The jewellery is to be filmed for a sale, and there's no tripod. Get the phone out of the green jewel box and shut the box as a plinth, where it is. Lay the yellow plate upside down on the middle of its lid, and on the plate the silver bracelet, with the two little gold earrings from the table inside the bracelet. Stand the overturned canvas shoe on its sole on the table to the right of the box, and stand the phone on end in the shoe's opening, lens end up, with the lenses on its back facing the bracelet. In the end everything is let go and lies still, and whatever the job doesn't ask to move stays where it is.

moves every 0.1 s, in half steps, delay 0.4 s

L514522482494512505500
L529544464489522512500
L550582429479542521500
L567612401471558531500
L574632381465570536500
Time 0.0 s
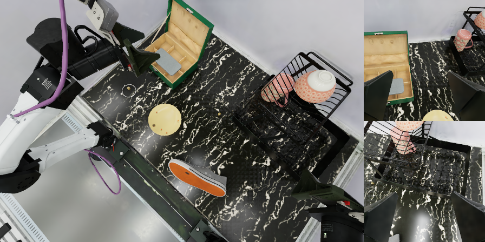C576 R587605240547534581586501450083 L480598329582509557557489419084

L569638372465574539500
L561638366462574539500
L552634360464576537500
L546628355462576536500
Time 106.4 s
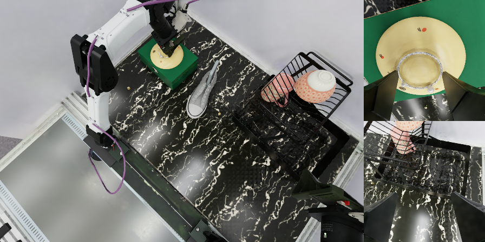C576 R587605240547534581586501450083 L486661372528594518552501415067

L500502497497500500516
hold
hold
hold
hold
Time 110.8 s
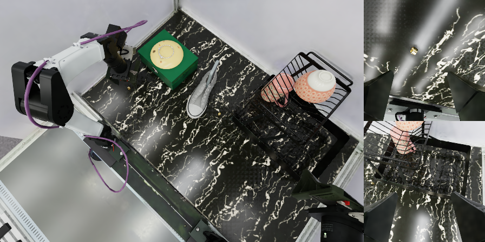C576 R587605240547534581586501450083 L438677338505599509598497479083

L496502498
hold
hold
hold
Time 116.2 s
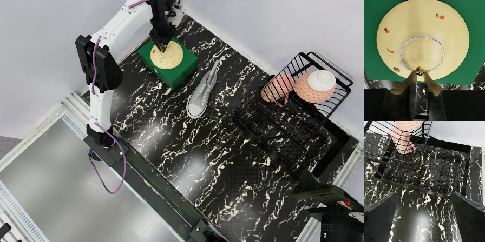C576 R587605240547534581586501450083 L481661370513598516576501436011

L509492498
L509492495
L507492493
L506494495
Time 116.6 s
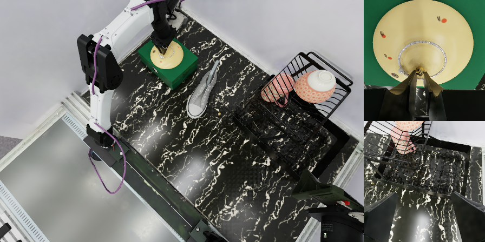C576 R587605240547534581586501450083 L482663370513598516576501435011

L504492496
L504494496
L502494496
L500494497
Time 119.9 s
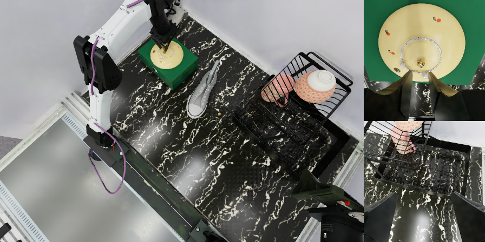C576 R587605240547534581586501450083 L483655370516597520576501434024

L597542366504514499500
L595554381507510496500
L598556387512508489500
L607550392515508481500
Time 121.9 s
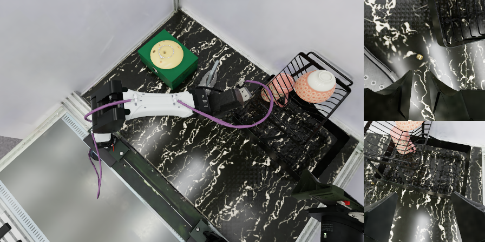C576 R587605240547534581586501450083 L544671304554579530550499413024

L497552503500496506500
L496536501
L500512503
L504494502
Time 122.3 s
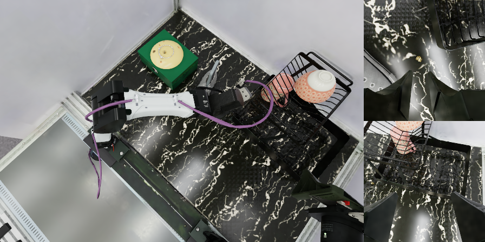C576 R587605240547534581586501450083 L545673305554579530550499414024

L504490502
L501492499
L500494500
L499494499
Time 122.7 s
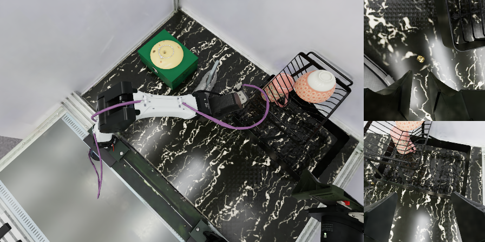C576 R587605240547534581586501450083 L544679305551580531552500414024

L499494501
L500494500
L500494500
L499494499
L499494499
L499494499
L500496500
L499496501
L505504503
L512512505500500497500
L517522507
L519530507
L522538507
L519542507
L517542507
L517536507
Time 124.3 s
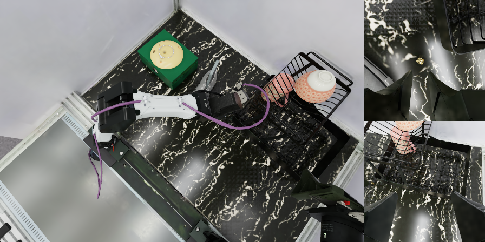C576 R587605240547534581586501450083 L545678305553579531552500414024

L517534507
L514532507
L511532506
L507532507500502503500
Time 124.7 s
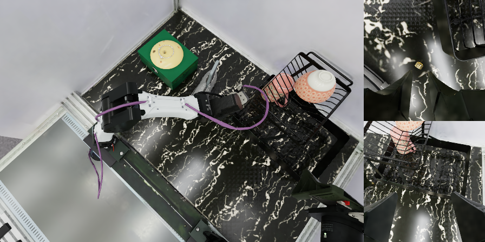C576 R587605240547534581586501450083 L546682305552579531552500414024

L505530506
L505530506
L505526506
L505522506
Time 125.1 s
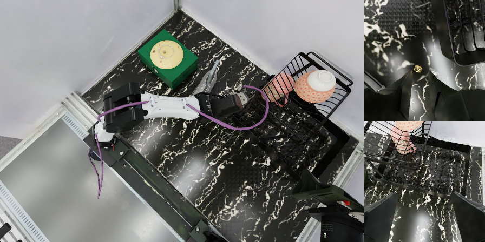C576 R587605240547534581586501450083 L547683306553579531552499414024

L505522506
L505522506
L507520505
L507510502
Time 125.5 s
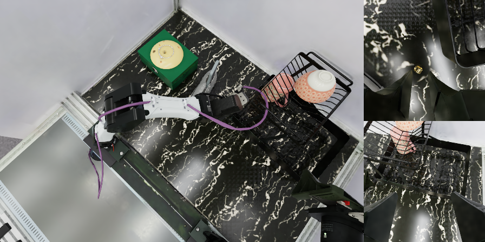C576 R587605240547534581586501450083 L547684306552579531552500414024

L508498501
L509490498
L506494498
L503496497
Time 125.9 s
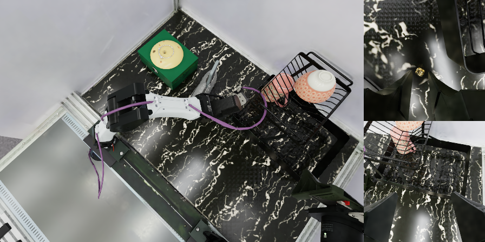C576 R587605240547534581586501450083 L546688306550580531552501415024

hold
hold
L500498500499500499475
L499498499500498500475
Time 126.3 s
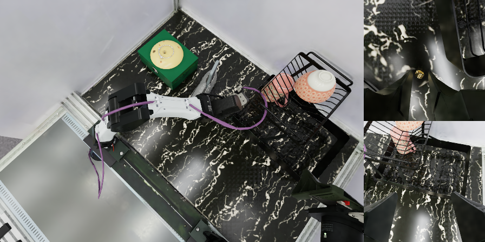C576 R587605240547534581586501450083 L547687306552580531551500414024

L500498500500498500484
L499498501500498500490
L499498501500498500490
L497500500500498500490
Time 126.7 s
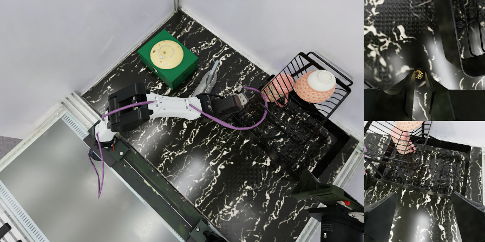C576 R587605240547534581586501450083 L547687306552580531551500414011

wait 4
L497484500
L497468500
L480432510497500503490
L463398519494500502490
L431366537491500502490
L406348551489498502490
L387356565487496503490
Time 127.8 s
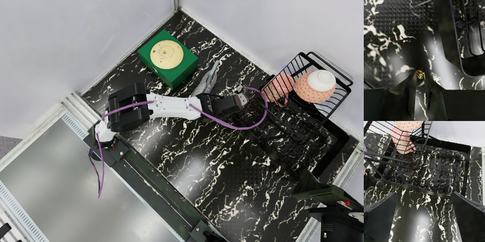C576 R587605240547534581586501450083 L547687306551580530551500414011

L374380569488496508490
L369414578488494511490
L370438583489494512490
L379452596494492508490
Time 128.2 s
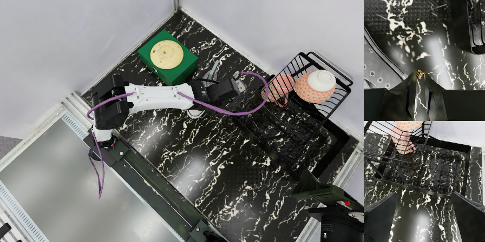C576 R587605240547534581586501450083 L537667315550581530556496417011

L389458607498492504490
L399462616504492499490
L409462621507494496490
L413468622512494495490
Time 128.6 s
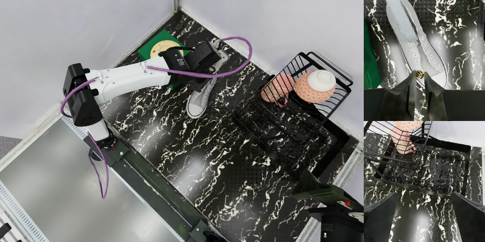C576 R587605240547534581586501450083 L518656332544584532564495424011

L417474624513496494490
L418494621512496495490
L420512621511498498490
L454532586509502498490
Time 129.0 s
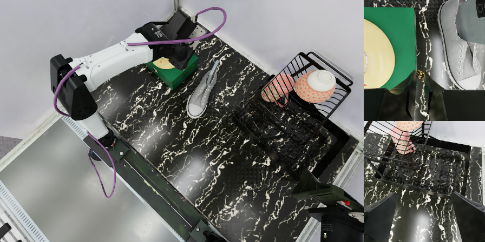C576 R587605240547534581586501450083 L501653353540583539573497432011

L483550550504508499490
L510548515501512499490
L520546496499514499490
L517542493497512500490
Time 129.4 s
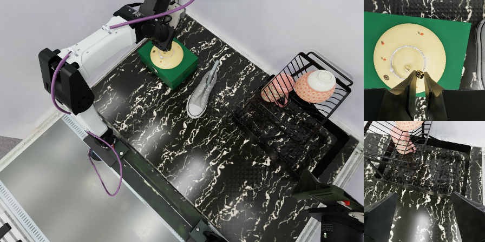C576 R587605240547534581586501450083 L485653373536580547579500439011

L516538491497510500490
L515532490497510500490
L513530488496510501490
L513528488494510500490
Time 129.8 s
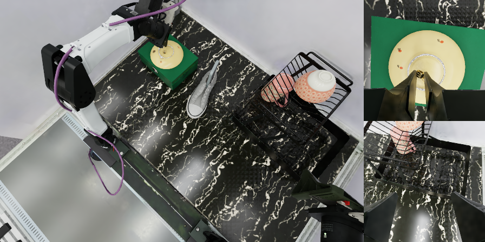C576 R587605240547534581586501450083 L484656376537579549579501439011

L513526488494510500490
L513526488494510500490
L511524488496508501490
L508518491496506501490
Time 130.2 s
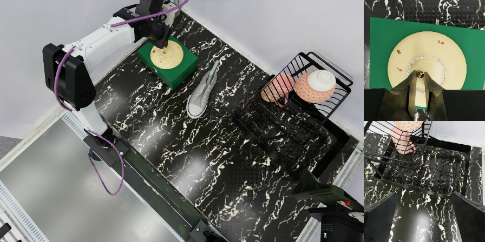C576 R587605240547534581586501450083 L484657376537579549579501438011

L503508495
hold
L499496501
L499496501
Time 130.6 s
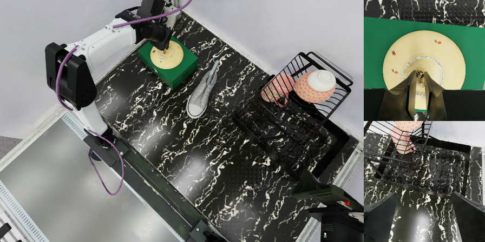C576 R587605240547534581586501450083 L486660375539580546576500435011

L497498503
hold
L499498501
hold
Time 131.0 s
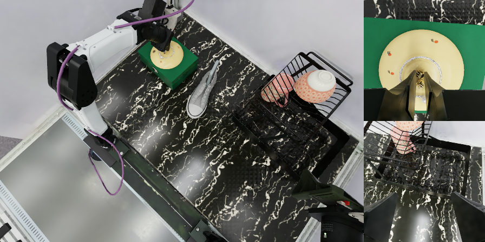C576 R587605240547534581586501450083 L486661374539580545576500435011

hold
hold
hold
L499498501500498500514
L499498501500498500514
L499498501500498500513
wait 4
L496486498
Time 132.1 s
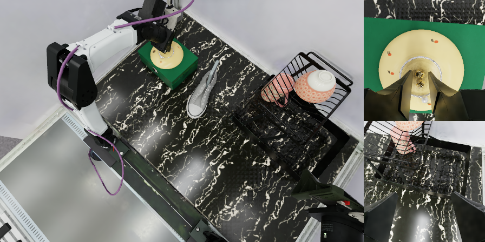C576 R587605240547534581586501450083 L486661374539580545576500435024

L495474497
L488450489
L484428485
L473404473
L463388458
L460388452
L462396457
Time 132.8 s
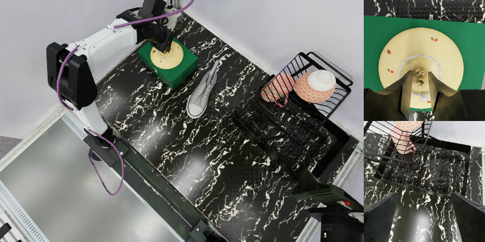C576 R587605240547534581586501450083 L486659374539581544576500435024

L468424467
L473450473
L481470479
L487474485
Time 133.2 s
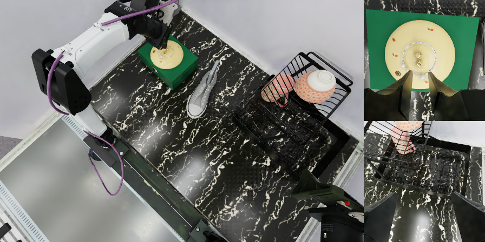C576 R587605240547534581586501450083 L482646369539580546576500435024

L492472491
L495470494
L493468495506502498500
L493468495506502498500
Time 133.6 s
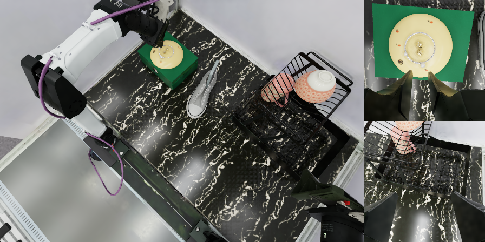C576 R587605240547534581586501450083 L480643366538581544576500435024

L495470497506502498500
L497476497
L499490499
hold
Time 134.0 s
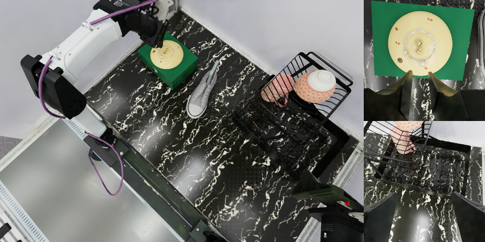C576 R587605240547534581586501450083 L480642366538581544576500435024

L500510500
L501510499
L501508499
L501508499
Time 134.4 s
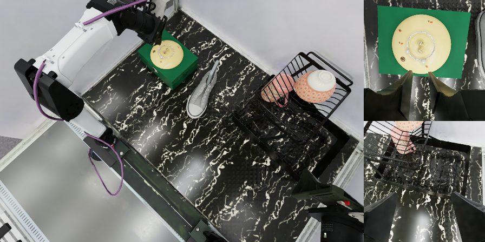C576 R587605240547534581586501450083 L479638366539579547576501435024

L501508499
L501508499
L500508500
L500508500
L500508500
L500508500
L500508500
L500508500
L500508500
L500508500
L500508500
L500506500
L500506500
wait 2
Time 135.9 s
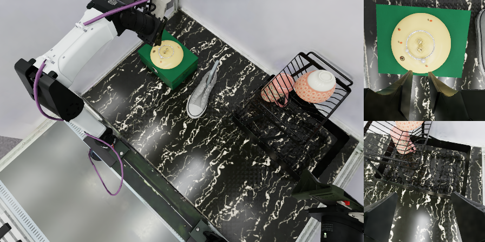C576 R587605240547534581586501450083 L479639365539580546576500435024

done
